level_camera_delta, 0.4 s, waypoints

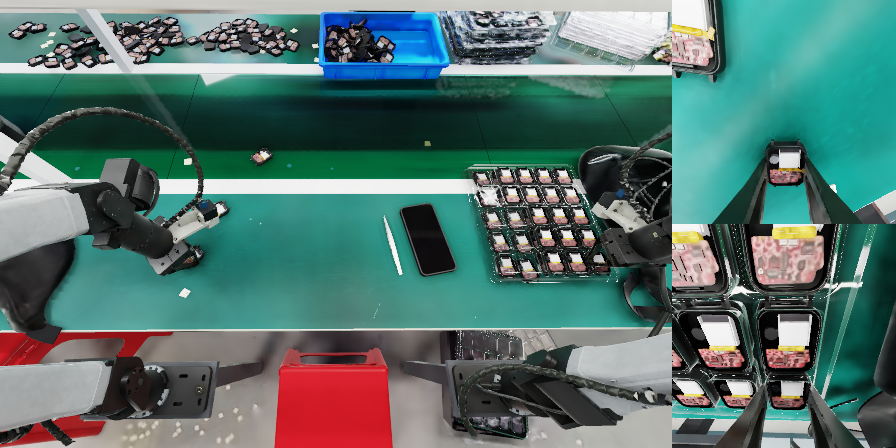R 538 529 165, -2 100 -2, 100 2 -1, 40. L -303 548 179, 10 99 5, 71 -4 -71, 36. Camera 562, 1 91 42, 100 -1 0

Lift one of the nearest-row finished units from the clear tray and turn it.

R500500500500500500488 L499500504502499501522
